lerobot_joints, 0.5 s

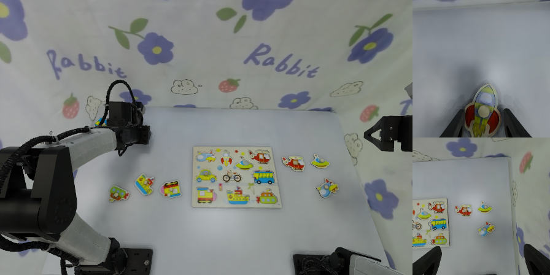R joints -13 77 98 -83 -6 -10, 277 -356 304, 47 -1 -88, -2 -100 0, 94. L joints 1 106 57 -10 4 5, 426 308 21, 53 -5 -85, -8 -100 1, 45. Camera 56 50 678, 48 1 -88, 3 -100 0
{"right_j1.pos": -13.5, "right_j2.pos": 77.0, "right_j3.pos": 97.9, "right_j4.pos": -83.1, "right_j5.pos": -6.0, "right_j6.pos": -10.4, "right_grip.pos": 100, "left_j1.pos": 0.9, "left_j2.pos": 105.5, "left_j3.pos": 57.0, "left_j4.pos": -9.6, "left_j5.pos": 3.6, "left_j6.pos": 4.8, "left_grip.pos": 47}

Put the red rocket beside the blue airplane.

{"right_j1.pos": -13.5, "right_j2.pos": 77.0, "right_j3.pos": 97.9, "right_j4.pos": -83.1, "right_j5.pos": -6.0, "right_j6.pos": -10.4, "right_grip.pos": 100, "left_j1.pos": 0.9, "left_j2.pos": 106.3, "left_j3.pos": 56.4, "left_j4.pos": -7.6, "left_j5.pos": 3.2, "left_j6.pos": 4.2, "left_grip.pos": 46}
